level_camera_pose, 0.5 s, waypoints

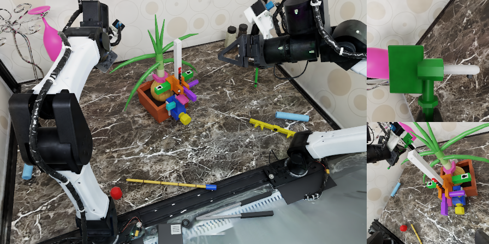R 122 383 515, -80 45 39, 60 54 60, 94. L -274 474 635, -36 67 64, 74 63 -24, 9. Camera 730, 0 78 62, 100 0 0
R531596379420545539560554560094 L432619409464567564574563476009

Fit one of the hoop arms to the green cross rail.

R531596379420545539559554560095 L445601402456533584542590486000
